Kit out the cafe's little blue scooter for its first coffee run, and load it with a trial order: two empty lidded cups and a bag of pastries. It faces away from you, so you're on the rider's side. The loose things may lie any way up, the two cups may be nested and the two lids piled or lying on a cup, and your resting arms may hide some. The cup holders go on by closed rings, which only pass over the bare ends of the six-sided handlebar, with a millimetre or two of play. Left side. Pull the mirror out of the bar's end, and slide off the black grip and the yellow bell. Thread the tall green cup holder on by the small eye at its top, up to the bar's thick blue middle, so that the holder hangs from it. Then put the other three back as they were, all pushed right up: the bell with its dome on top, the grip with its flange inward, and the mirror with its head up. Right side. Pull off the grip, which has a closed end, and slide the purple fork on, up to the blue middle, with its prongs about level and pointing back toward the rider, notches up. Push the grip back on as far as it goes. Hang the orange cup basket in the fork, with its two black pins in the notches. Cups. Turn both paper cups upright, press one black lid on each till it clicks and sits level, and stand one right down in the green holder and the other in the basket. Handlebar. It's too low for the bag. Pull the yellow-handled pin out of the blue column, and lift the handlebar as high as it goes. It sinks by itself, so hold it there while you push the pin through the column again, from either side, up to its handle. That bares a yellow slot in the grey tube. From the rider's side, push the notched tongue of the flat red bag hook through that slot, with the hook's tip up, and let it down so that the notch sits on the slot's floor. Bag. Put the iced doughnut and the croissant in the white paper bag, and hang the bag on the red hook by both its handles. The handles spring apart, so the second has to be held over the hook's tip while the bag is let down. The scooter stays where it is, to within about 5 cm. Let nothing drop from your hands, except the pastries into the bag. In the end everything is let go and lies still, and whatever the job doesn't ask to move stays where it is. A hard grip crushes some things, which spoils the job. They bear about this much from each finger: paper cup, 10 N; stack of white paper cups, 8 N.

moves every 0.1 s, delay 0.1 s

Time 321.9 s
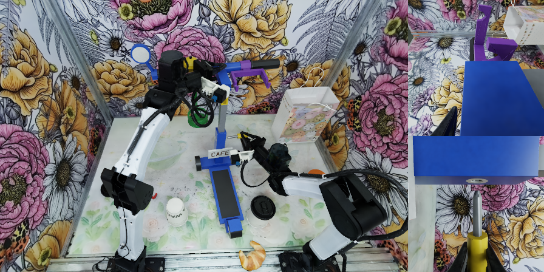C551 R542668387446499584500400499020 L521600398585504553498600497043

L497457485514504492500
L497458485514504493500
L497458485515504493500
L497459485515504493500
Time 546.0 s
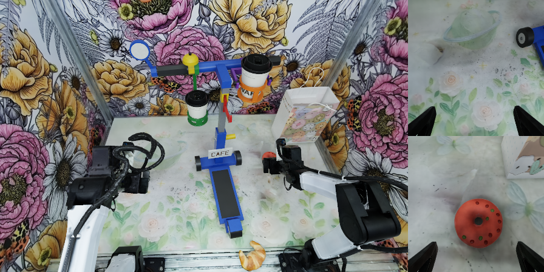C551 R584708380497569573600499506094 L445664333505582557600501490094

R501506509500500501500
R502512516500500502500
R502516520500500503500
R500510522
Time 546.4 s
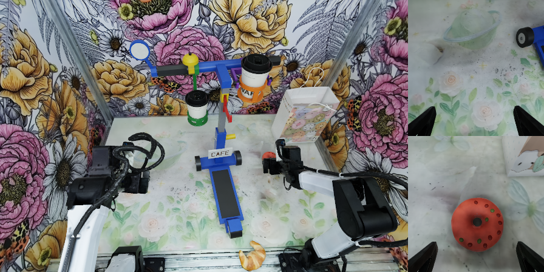C551 R586714381496571570600500505094 L445664333505582557600501490094

R497500524504500502500
R497496523505500501500
R497497520504500501500
R498499516503500501500
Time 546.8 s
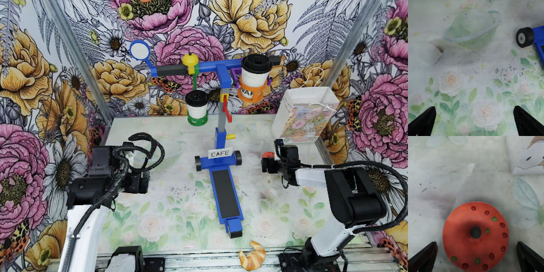C551 R585717386496570571600501505094 L445664333505582557600501490094

R498498514
R498498514
R499498515
R499499515
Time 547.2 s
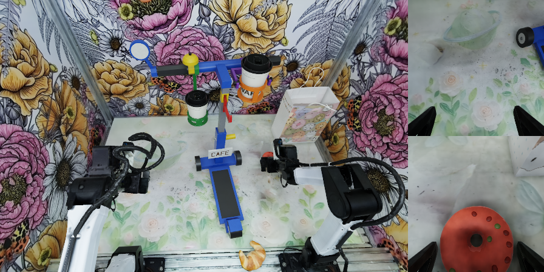C551 R585718388495570571600501506094 L445664333505582557600501490094

R499498512
R499496510
R499495509
R499495509
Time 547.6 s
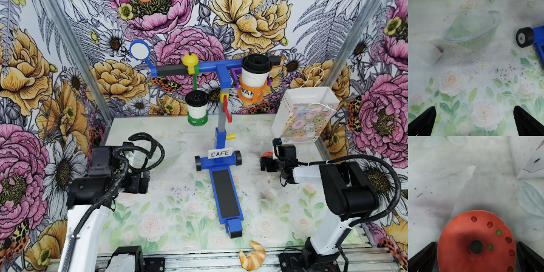C551 R585719389495570571600501506094 L445664333505582557600501490094

R499495508
R499495508
R499496506
R500499503
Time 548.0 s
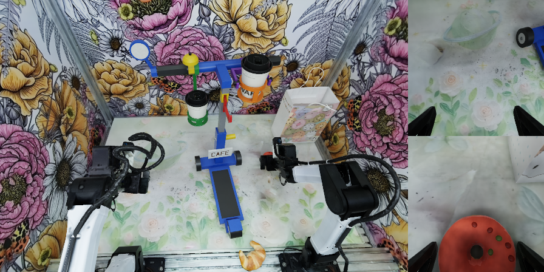C551 R585717390495569573600501506094 L445664333505582557600501490094

hold
hold
hold
hold
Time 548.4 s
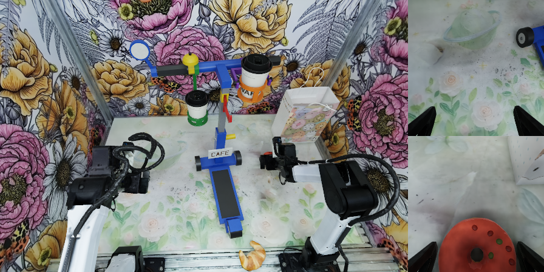C551 R584718391495569572600501506094 L445664333505582557600501490094

hold
R500499500500500500495
R500500500500500500495
R500499501500500500495
R500500500500500500495
R500500500500500500495
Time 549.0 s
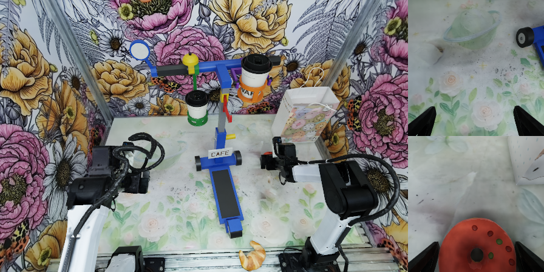C551 R584717391495569573600501506087 L445664333505582557600501490094

R500500500500500500495
R500501499500500500495
R500500500500500500495
R500500500500500500495
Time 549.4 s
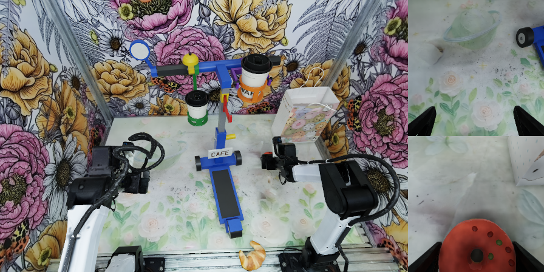C551 R584717391495569573600501506080 L445664333505582557600501490094

R500501499500500500495
R500501499500500500495
R500500500500500500495
R500500500500500500495
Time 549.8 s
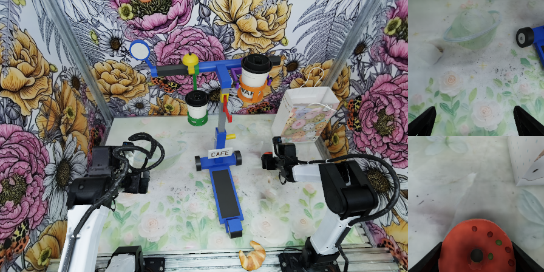C551 R584717391495569573600501506073 L445664333505582557600501490094

R500501499500500500495
R500501499500500500495
R500500500500500500495
R500501499500500500508
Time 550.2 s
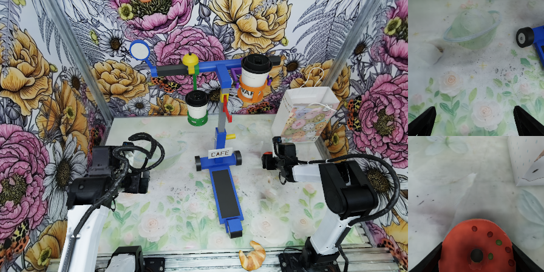C551 R584717391495568573600501506072 L445664333505582557600501490094

R500493499
R500485499
R500474499
R500463499
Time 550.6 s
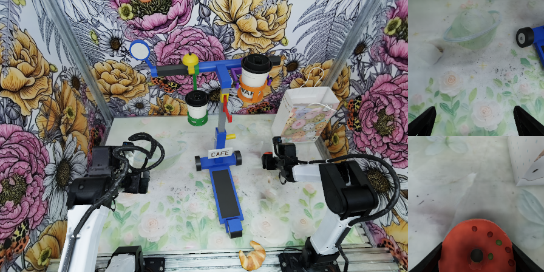C551 R585717390495569572600501506072 L445664333505582557600501490094

R500466501
R500477500
R500492497
R500498495
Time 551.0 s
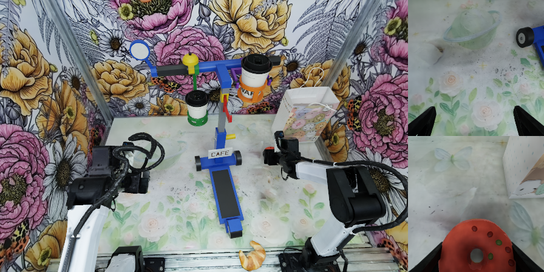C551 R584709392495568574600501506072 L445664333505582557600501490094

R500496496
R500495498
R500493499
R500492500
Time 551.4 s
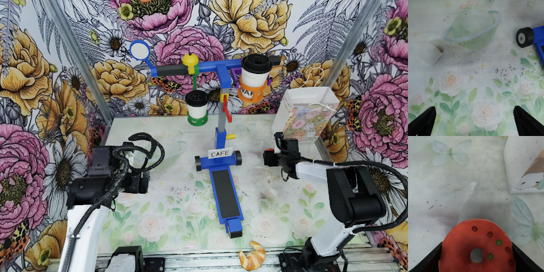C551 R585710390495570572600501506072 L445664333505582557600501490094

R500492502
R500495502
R500498502
hold
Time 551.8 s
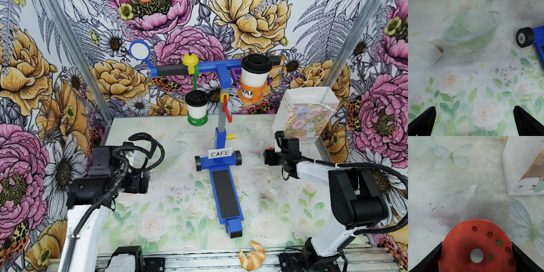C551 R585708391495569573600501506072 L445664333505582557600501490094

hold
R501477505505505499500
R503453509509509497500
R505432513513513496500
R505422515515515496500
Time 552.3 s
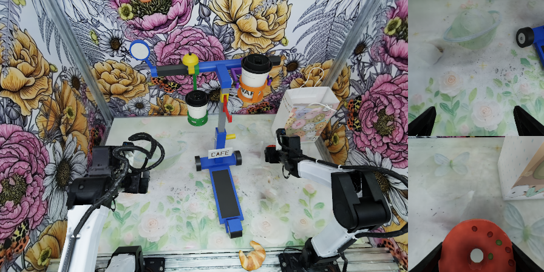C551 R585697393499563578600500501072 L445664333505582557600501490094

R508428512512516497500
R511437509509517498500
R513441508506516498500
R513441508506515499500
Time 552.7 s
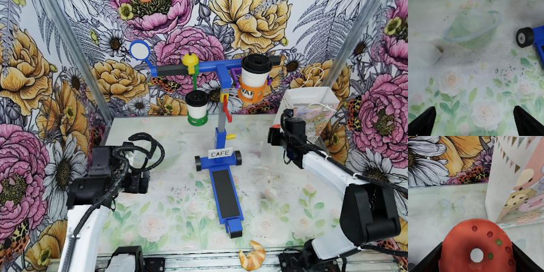C551 R586671400511550586599499488072 L445664333505582557600501490094

R515439510505513499500
R516440511504512499500
R521445516502510499500
R526455521499508499500
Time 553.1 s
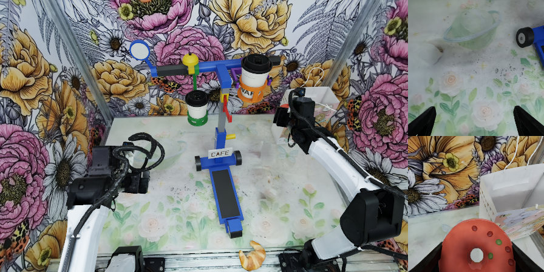C551 R589643405518538591598503479072 L445664333505582557600501490094

R535469526495507499500
R540477528493505499500
R538489526492501499500
R534499522491498498500
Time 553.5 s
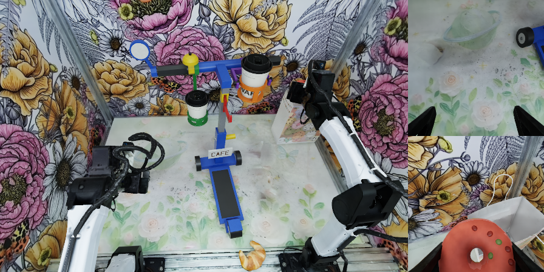C551 R603624414525534590596505471072 L445664333505582557600501490094

R529508520490496498500
R518514517491495498500
R516516515492495498500
R514518513493495498500
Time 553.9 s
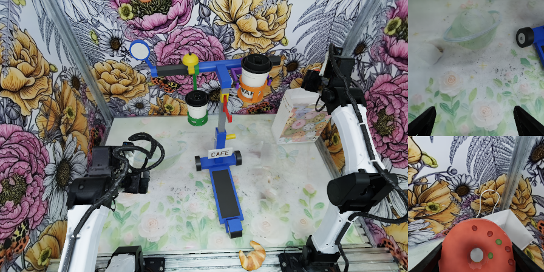C551 R612621417525537590596503472072 L445664333505582557600501490094

R515515514494496499500
R515514513495497499500
R512514513495497499500
R508516512495497499500
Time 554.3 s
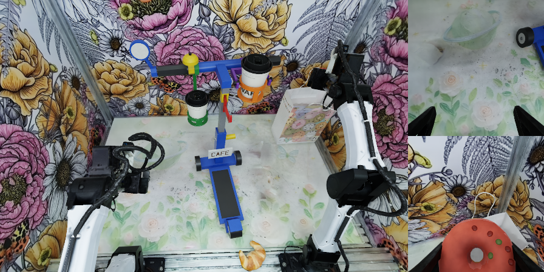C551 R617619419523538590597502474072 L445664333505582557600501490094

R507516512496497499500
R508517511496498499500
R508516511496498499500
R509515512496498499500
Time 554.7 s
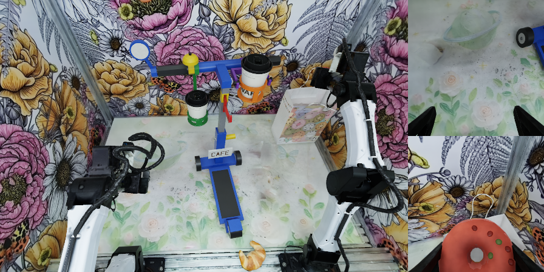C551 R619619420522538590597502475072 L445664333505582557600501490094

R506515511496498499500
R504517510496499499500
R501519509496499499500
R501518510496499500500
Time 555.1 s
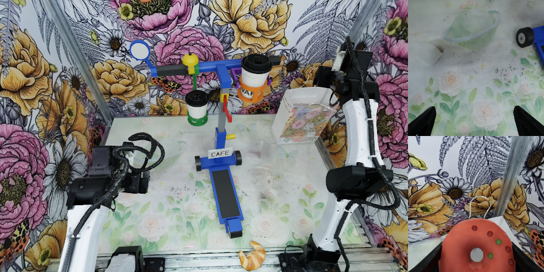C551 R621618421522538590597502476072 L445664333505582557600501490094

R501518510496499500500
R501518510496499500500
R501516508497500499500
R501510505
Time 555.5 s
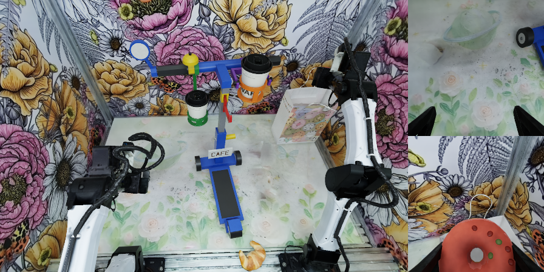C551 R621622422521541589597501477072 L445664333505582557600501490094

R500504502
hold
R500498501
R501498501
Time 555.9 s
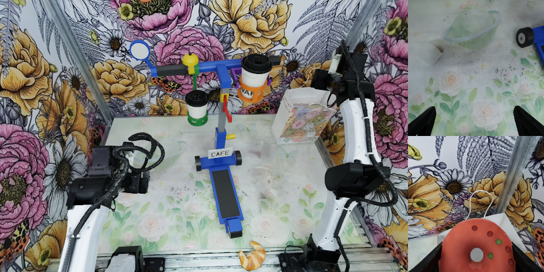C551 R621624423521542588597500477072 L445664333505582557600501490094

R501497500
R500497500
R500495499
R500493498
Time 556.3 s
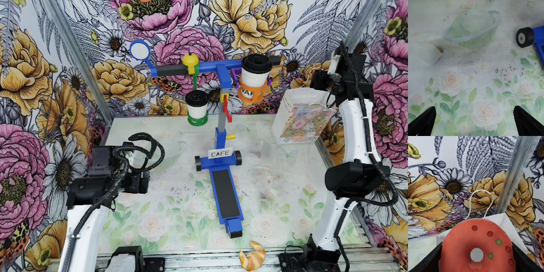C551 R621625423521542588597500477072 L445664333505582557600501490094

R501494498
R501494498
R501494498
R500494498
R500494498
R500495498
R500497498
R499498499
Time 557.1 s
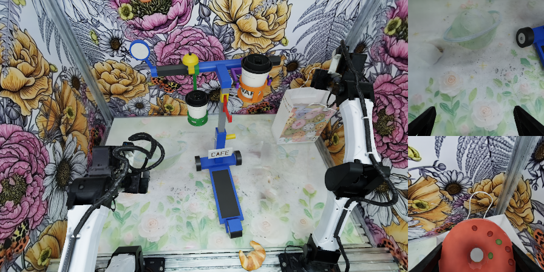C551 R622624423521541589597500477072 L445664333505582557600501490094

R499498499
R500498499
hold
hold
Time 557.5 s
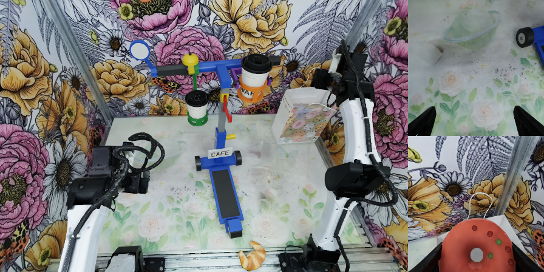C551 R622623423521540589597500476072 L445664333505582557600501490094

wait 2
R501512506
R503522512
R503522512
R503524515
R503519516
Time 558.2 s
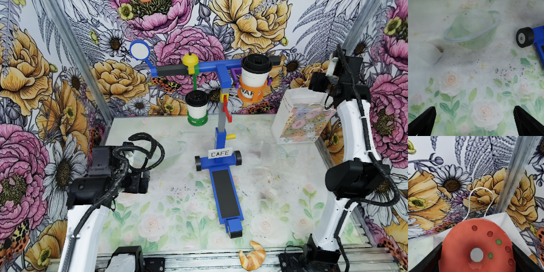C551 R622628425521542588597500476072 L445664333505582557600501490094

R504521517
R503517513
R503517513
R503519513
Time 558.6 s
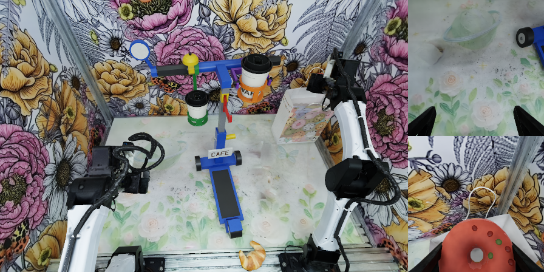C551 R622630428522540589597500476072 L445664333505582557600501490094

R503523513
R504525513
R504526513
R504528514
